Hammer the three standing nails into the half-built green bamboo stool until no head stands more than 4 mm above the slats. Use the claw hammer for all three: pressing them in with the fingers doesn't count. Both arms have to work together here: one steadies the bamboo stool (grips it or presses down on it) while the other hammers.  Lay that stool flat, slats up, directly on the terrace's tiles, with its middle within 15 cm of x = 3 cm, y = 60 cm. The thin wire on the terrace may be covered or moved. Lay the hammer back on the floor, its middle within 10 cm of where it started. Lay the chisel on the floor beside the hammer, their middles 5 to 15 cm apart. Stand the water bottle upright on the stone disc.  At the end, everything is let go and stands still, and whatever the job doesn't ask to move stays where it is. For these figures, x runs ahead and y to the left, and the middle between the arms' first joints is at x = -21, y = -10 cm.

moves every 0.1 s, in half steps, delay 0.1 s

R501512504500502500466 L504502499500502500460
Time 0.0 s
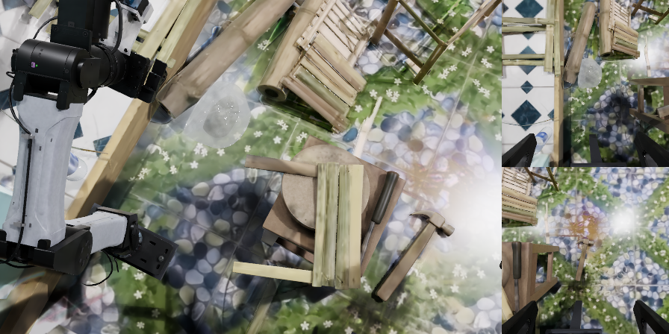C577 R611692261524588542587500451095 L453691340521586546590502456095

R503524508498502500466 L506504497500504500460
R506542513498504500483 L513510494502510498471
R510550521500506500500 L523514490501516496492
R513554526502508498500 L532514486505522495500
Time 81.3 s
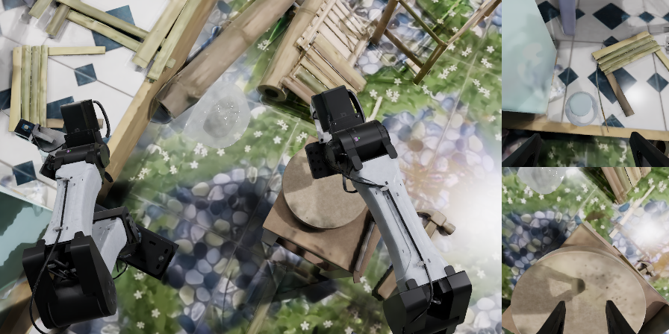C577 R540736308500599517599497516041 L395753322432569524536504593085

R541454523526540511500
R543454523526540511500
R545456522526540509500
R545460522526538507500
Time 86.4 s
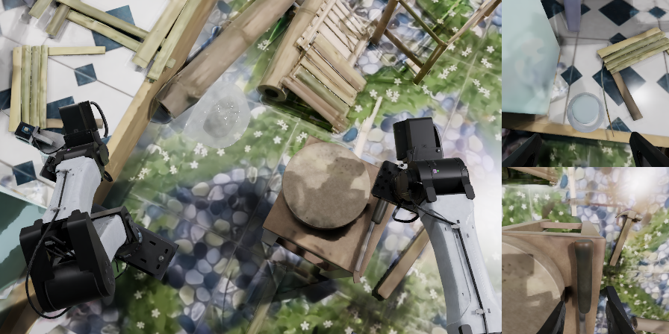C577 R568734293510599513589497455041 L392761321431570518532508594085

R505562517 L469566522510496500500
R505570517 L466570527513496502500
R505562515 L472556525514498501500
R503552518 L480536526517500503500
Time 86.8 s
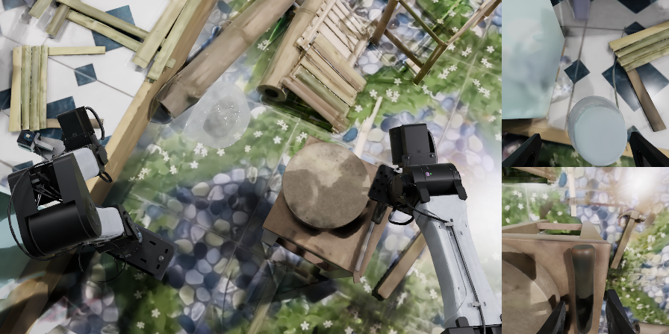C577 R569742293510599513589497455041 L387774320431571512527511596085

R501546518 L483518530519504503500
R503544514 L490514522514504501500
R504542509 L494516511508504499500
R503536508496496501460 L501512506506504499464
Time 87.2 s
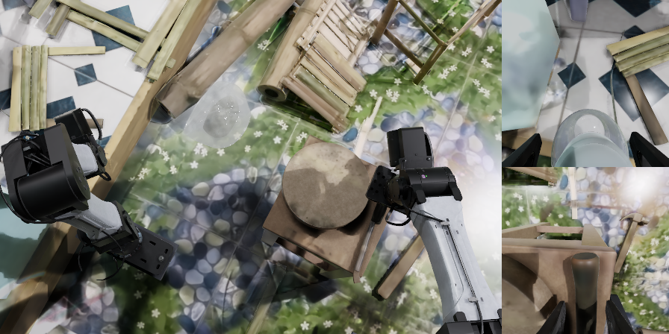C577 R569745295510598515589498455041 L384776324429569516527505596085

R503530506496496501460 L502510502504504497464
R503528504496496501478 L504508499504504497481
R503528504496498501478 L506508497501502496491
R503528504496498501478 L506508497501502496491
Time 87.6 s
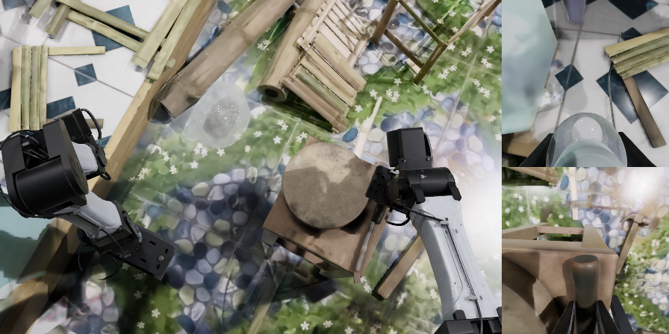C577 R569745295510598516590498455023 L384776324429568517528505596060

R503528504 L506508497501502496491
R505518503 L508494499
R507510503 L508482501
R516484497 L518446509501512496490
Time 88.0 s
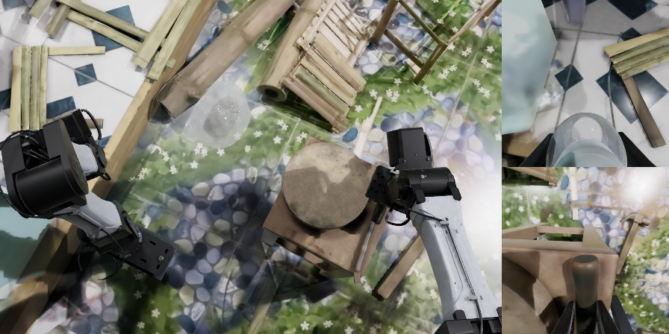C577 R569745295510598516590498456023 L385776324430569518528504596060

R525460493 L524412520500520500490
R536440485 L530388533500532502490
R542424484 L537384538496540501490
R528438485 L530428521490530500490
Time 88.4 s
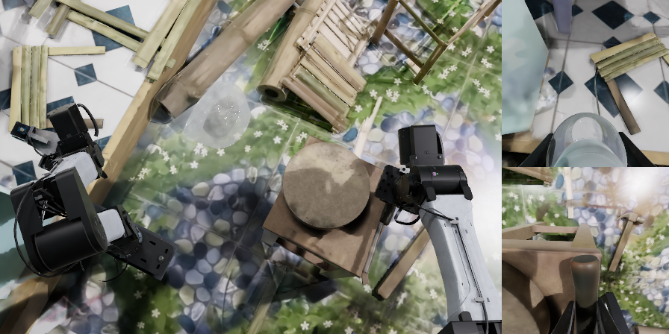C577 R574741293510599513589497455023 L388760329433567531540498592060

R512454488 L521468502486520499490
R497470494 L511498492486510499490
R494478499 L505496495492506499490
R494478503 L499488506
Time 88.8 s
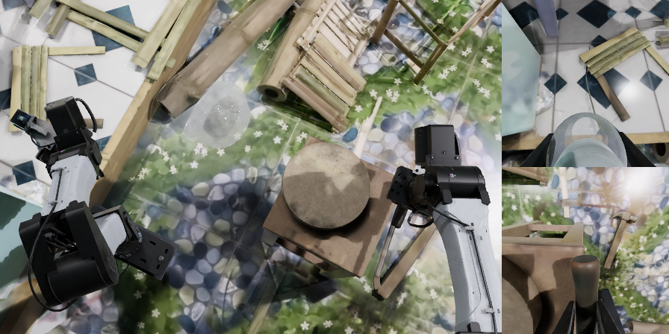C577 R576738291510599512589496455023 L391758328437571531547503588059

R495478505 L498484511
R495480507 L496482511505500505490
R497484505 L494480511505498505490
R498490502 L494482511505498503490
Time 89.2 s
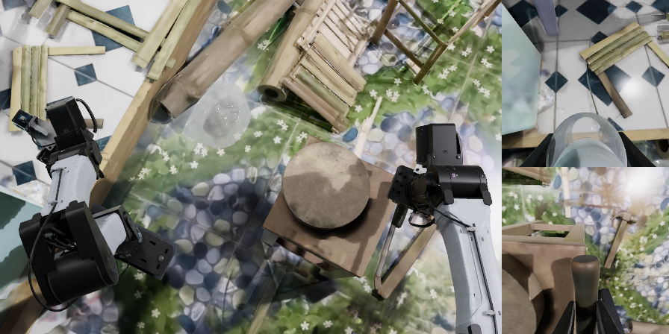C577 R576735292509599513590497456023 L391758328437571531548504588059

L493484507
L496492501
L497498496
L497502496
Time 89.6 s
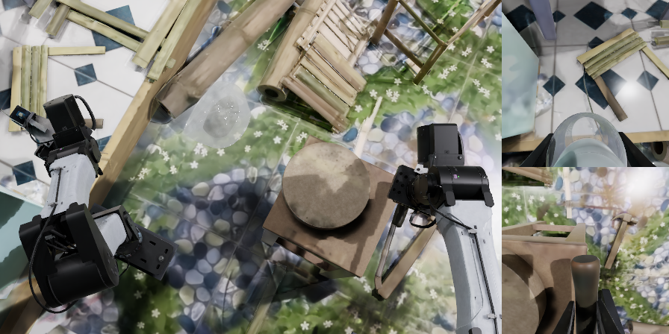C577 R576735292509599514590498456023 L391756330436570533548503588059

L499502496
hold
hold
hold
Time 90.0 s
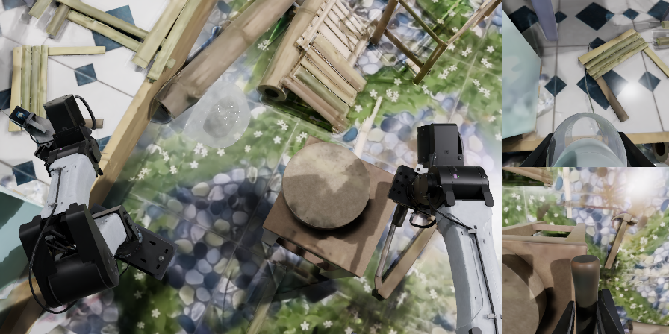C577 R576735292509599514590498456023 L391756329436570532547503588059

hold
R502502500 L502500502500502500490
R504502499 L505498505500504500490
R517504495 L520484521500516498490
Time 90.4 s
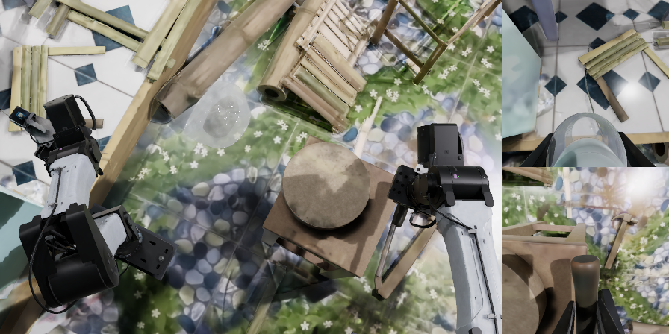C577 R576735292509599514590498456023 L391756330436570532547503588059

R531508490 L535472534498528498490
R548512483 L549456548500540498490
R555516478 L559448554499546496490
R556522473 L568450547497550494490
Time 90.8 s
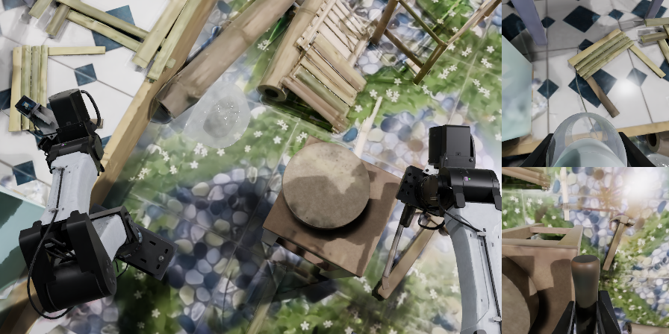C577 R582735291510598515589498455023 L396750335440569541559503580059

R552522474 L572454540495552495490
R553524476 L577456533495552495490
R551522476 L580454528495554495490
R551524478 L584450523495554495490
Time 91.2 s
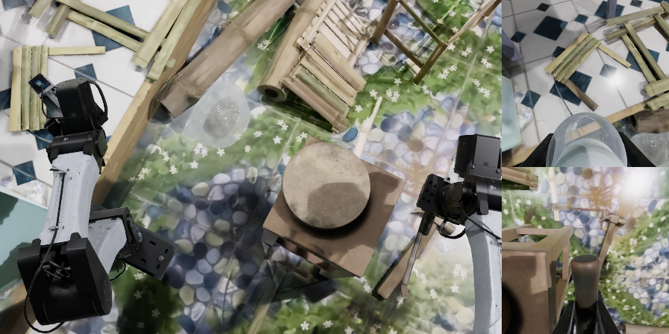C577 R591737287510598514589497454023 L407742341452570554577503564059

R549526477 L583448519497554494490
R547532477 L586448513497554496490
R547536477 L587450508497554496490
R543540480500498500490 L588452504497554496490
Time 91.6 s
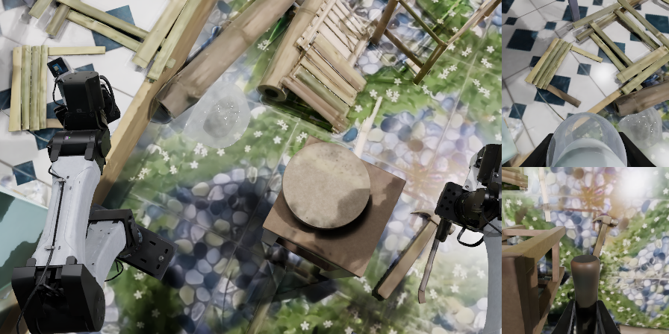C577 R600740284510599514589497454023 L418733344467570563590503544059

R541544482 L588450504497554496490
R538550485500500502490 L587452500499552496490
R536554487 L587452500499550496490
R533560490498502502490 L587454498499550496490
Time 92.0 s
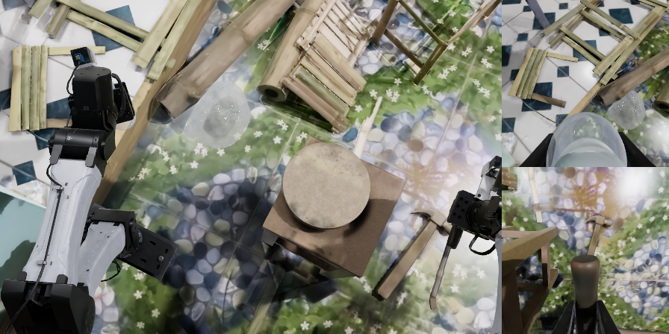C577 R607744281511598515588497453023 L431726344482570569598504522059

R529570491 L587454496502548498490
R524578489496504503490 L587458496501546496490
R522586488495504505490 L589462496501544496490
R521584490497506505490 L587464498501542496490
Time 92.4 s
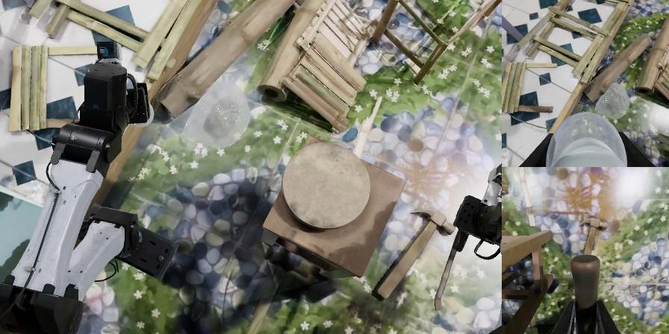C577 R611751280511598515587497451023 L443719343497570571600504501059

R521582492497506505490 L587466500501540496490
R521582492498506502490 L586470501499538496490
R521584490496504503490 L586470501499536496490
R520584488496504503490 L585472499501534494490
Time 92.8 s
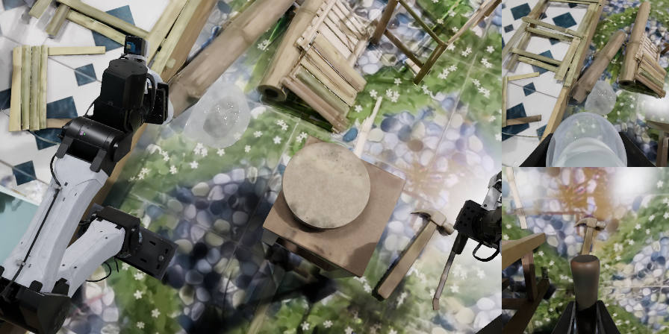C577 R615760279512598514586497448023 L455715343509570570598504483059

R520584488496506503490 L587472496501534494490
R520582486496506503490 L586474492501534494490
R519582484499506504490 L586472490501532494490
R519582484499506504490 L585472486501532494490
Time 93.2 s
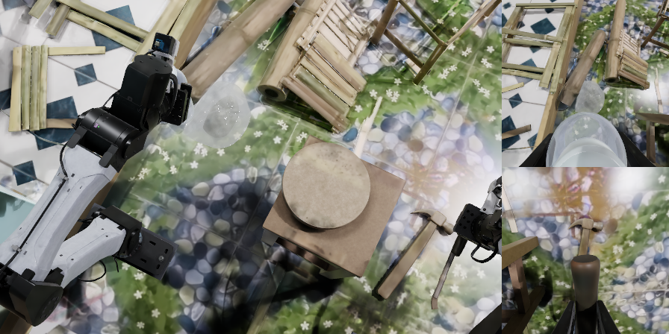C577 R619769279512598514584497446023 L467712342519571568595504469059

R517584483497506505490 L583472485501532494490
R515584483497506505490 L582474483499530494490
R513584483497506505490 L582474479499530494490
R515584481497506505490 L581476475499530494490
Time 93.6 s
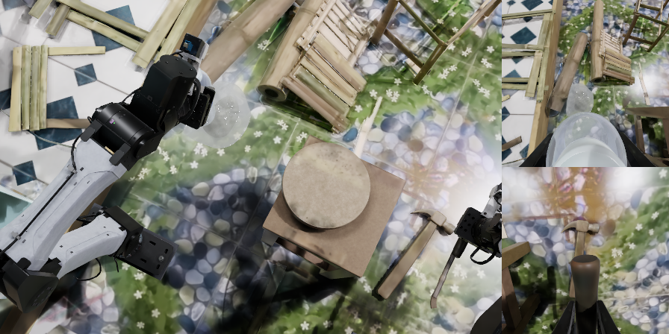C577 R623778278513598514582497443023 L479709339529571565589504455059

R514584479496506503490 L578476473499530494490
R512584479497506505490 L578478469499530494490
R512584477497506505490 L577478467499530494490
R512582477497506505490 L577478464499530494490
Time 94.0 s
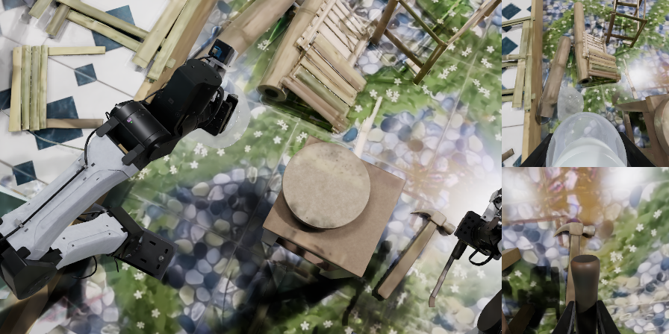C577 R627787277513598513580497440023 L490706335537571560583504444059

R512582477497506505490 L575478464499528494490
R512580477497506505490 L574478460499528494490
R512580479499506504490 L574480458499528494490
R513578483498506502490 L571480456499528494490
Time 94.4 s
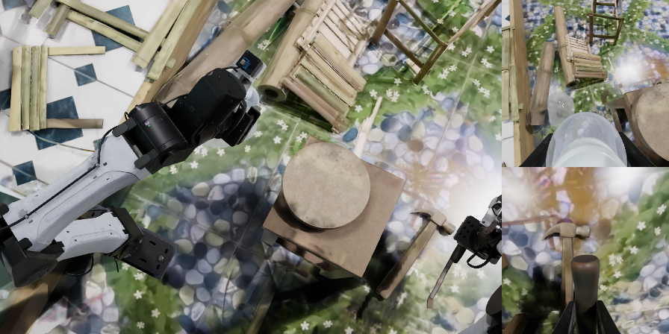C577 R630797275513598512578497437023 L500704328545571555574504433059

R516576487 L569480455497526494490
R520578488500506502490 L570480449497528494490
R521584484500508502490 L573480442497530494490
R517576483498506502490 L562482450497526494490
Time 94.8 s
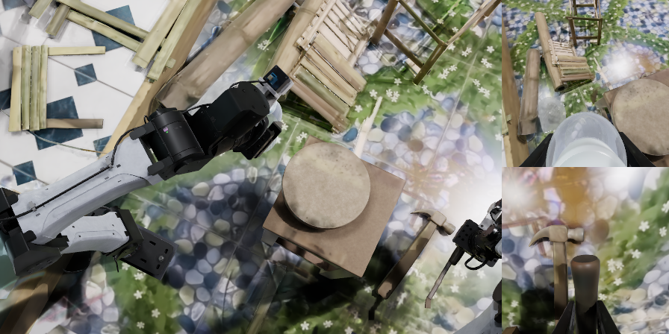C577 R634806274514598512576497435023 L510702321552571548565504424059

R511574482498506502490 L558486451497524494490
R509570482 L556486451497524494490
R509574482498504502490 L561490446497526494490
R506580479497504505490 L565492445497528494490
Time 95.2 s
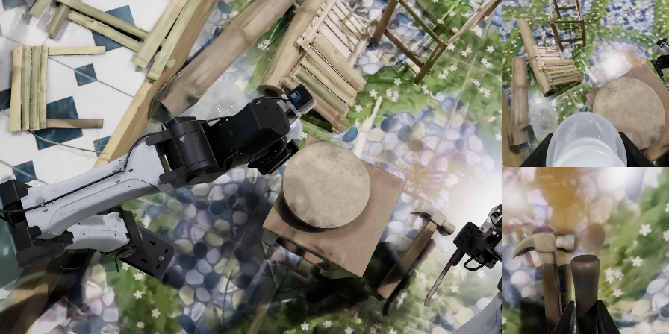C577 R637814274515598512574497433023 L518701313557571542556504417059

R502582477497504505490 L568500449497528494490
R498584476497502505490 L570504450497528494490
R495584474 L575508454497530492490
R493582475 L578506457498530490490
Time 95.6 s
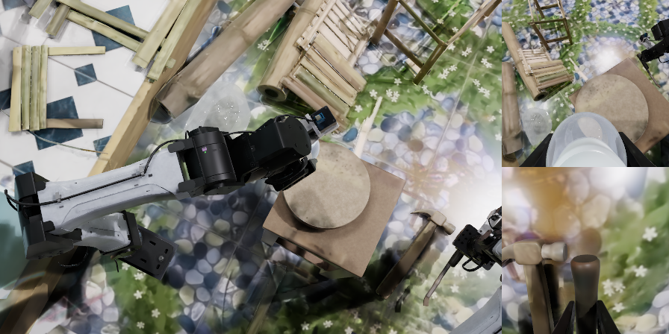C577 R640823273515598512573497432023 L525705306558573535547505412059

R490564477 L562498470498524488490
R488558478 L558494473497522486490
R486554480 L554492474497520486490
R488556480 L556494471497522486490
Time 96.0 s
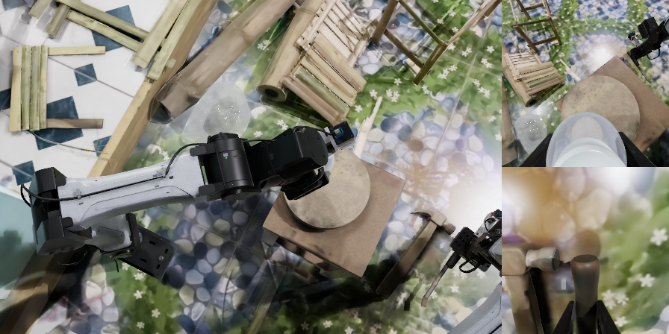C577 R641829273516598512573497432023 L531708303561573531541505409059

R483556475497502507490 L552496472497520486490
R478552471495502507490 L543496480497516486490
R477548474495502507490 L536498483498514488490
R477548476497500507490 L530506486498512490490
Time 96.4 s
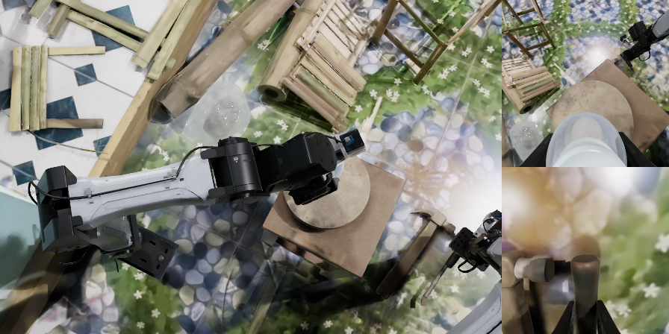C577 R642833273516598512573497432023 L535708300564572528537504407059

R477548476497500507490 L526514485497512492490
R477548474495500507490 L524522485497510494490
R475546472496502509490 L522522486497510494490
R475540474495502507490 L522516486497510494490
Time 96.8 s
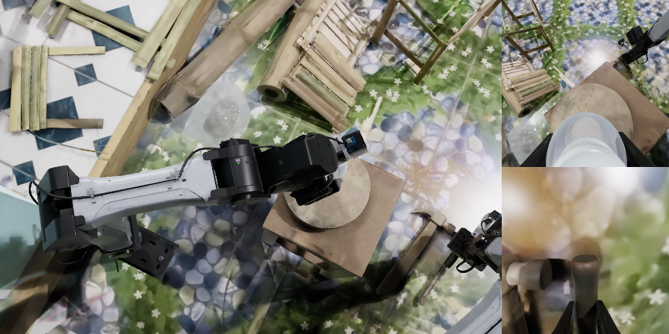C577 R642836273516598513573497432023 L536710300565571528536504407059

R475534472495502507490 L518510489497510494490
R475532472495502507490 L516510489495508497490
R475532472495502507490 L514510487495508497490
R475532472495502507490 L514510489495508497490
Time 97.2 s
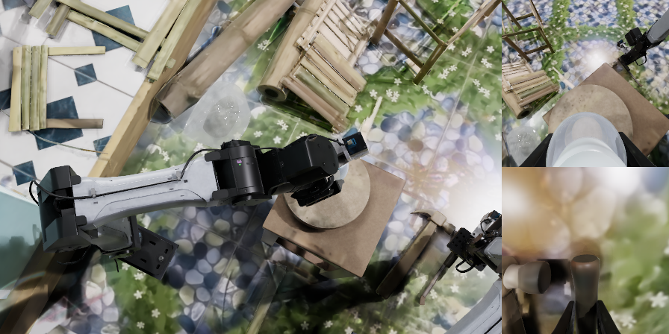C577 R642837273516598513573497432023 L537710300565570528536504407059

R475528474495502507490 L512510490495508497490
R480518479497500507490 L508510490496506499490
R482516481497500507490 L503510493
R482516481497500505490 L499510496
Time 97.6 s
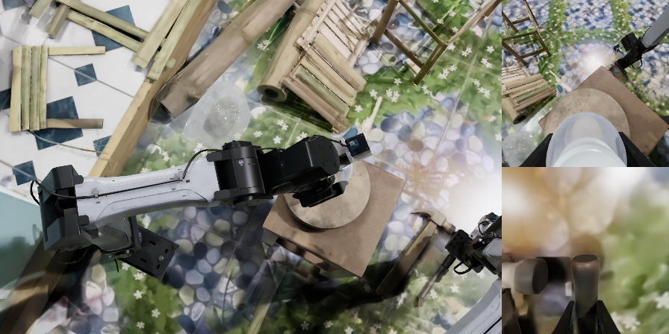C577 R642838272515598513573498432023 L539710299568569526533502406059

R482516481495500505490 L497510496
R482516481495500505490 L496510499
R482516481495500505490 L496510499
R482516481495500505490 L496508499
R483514483495500505490 L497508496
R483516483495500505490 L497508496
R483514483495500505490 L497508496
R483514483495500505490 L496508499
R483516483495500505490 L496508499
R483514483495500505490 L495508497
R483514483495500505490 L497508496
R483514483495500505490 L497508496
R483514483495500505490 L496508499
R483514483495500505490 L496508499
R483514483495500505490 L498508498
R483514483495500505490 L497508496
R483514483495500505525 L497508496498502502537
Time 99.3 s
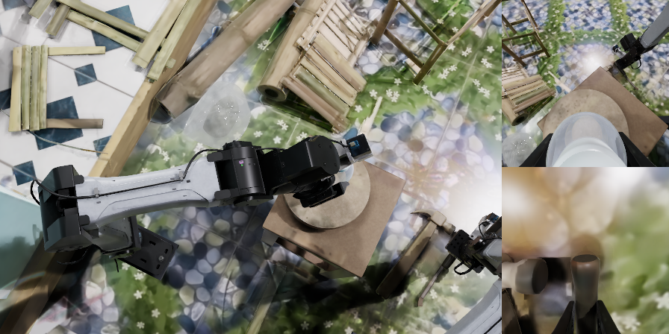C577 R642838272515598513573498432023 L539710299568568525533502406059

R483514483495500505525 L498508498498502502537
R483514483495500505521 L496500503502500502523
R495500495 L502474510507496493500
R512486512 L504464511508496490500
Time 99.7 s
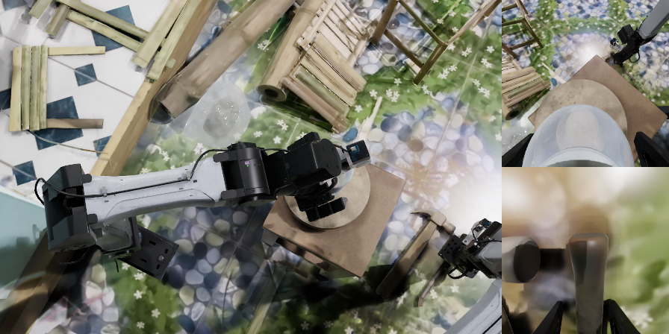C577 R637842268511599509573498432046 L538715297565574521530500405094

R515484516 L504466513508496490500
R515452514 L487446504508496490500
R515418514 L467426498506496491500
R515378516 L449410489506498491500
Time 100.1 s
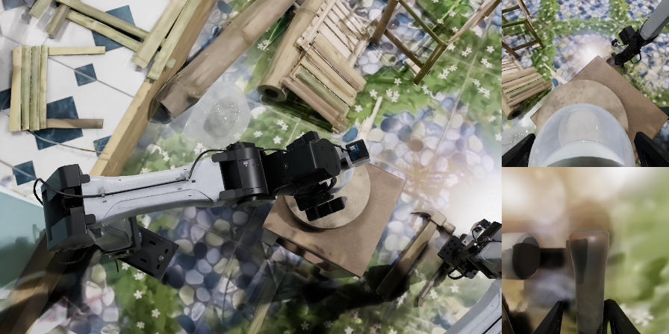C577 R636839267510599508573499432046 L536712297566572523531501405094

R522352520505500493500 L438410483503498495500
R520346521505500493500 L420414476
R510352510 L407416472
R500404502 L427446479499498506500
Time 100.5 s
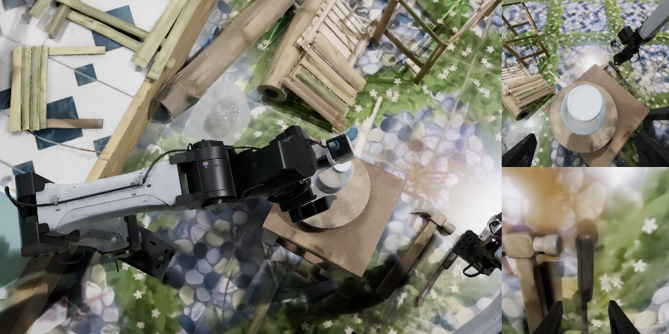C577 R640816271514598512573498432046 L527695294570568524531501405094

R493452495 L453478488499498508500
R488488492 L477510498500498510500
R488498490 L490520500500498510500
R493498495 L496514501499498508500
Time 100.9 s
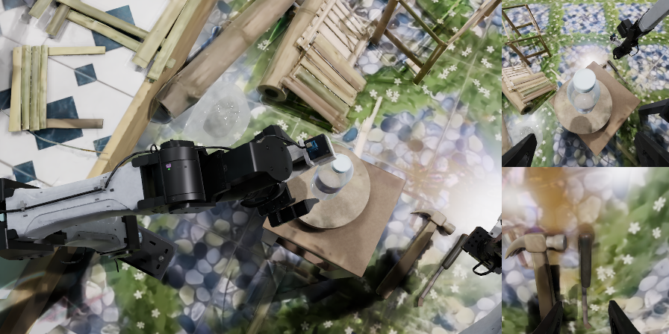C577 R640811271513599511573498432046 L521690292570568524531501405094

R498496498 L498512502501498506500
R498496500 L500510502
R501494504 L502504502
R503494504
